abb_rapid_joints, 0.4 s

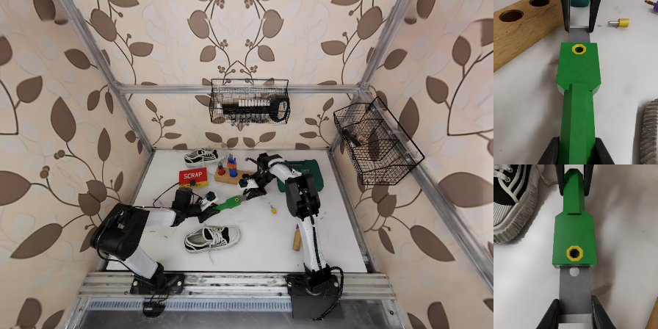R joints 20 134 107 -66 -45 -95, 370 -43 67, -28 65 -70, 92 40 0, 29. L joints -17 95 32 17 39 33, 305 102 55, 34 -76 -56, -91 -41 1, 28. Camera -123 -57 912, 63 1 -77, 1 -100 -1
T_ROB_R: MoveAbsJ [19.7,134.5,107.0,-66.4,-44.6,-95.2], vmax, fine, tool0;
T_ROB_R: g_MoveTo 29.0;
T_ROB_L: MoveAbsJ [-16.9,95.3,31.8,17.3,38.8,32.8], vmax, fine, tool0;
T_ROB_L: g_MoveTo 27.9;

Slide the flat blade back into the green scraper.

T_ROB_R: MoveAbsJ [21.3,133.7,105.6,-63.8,-44.9,-92.5], vmax, fine, tool0;
T_ROB_R: g_MoveTo 0.0;
T_ROB_L: MoveAbsJ [-16.9,95.3,31.8,17.4,38.7,32.8], vmax, fine, tool0;
T_ROB_L: g_MoveTo 0.0;
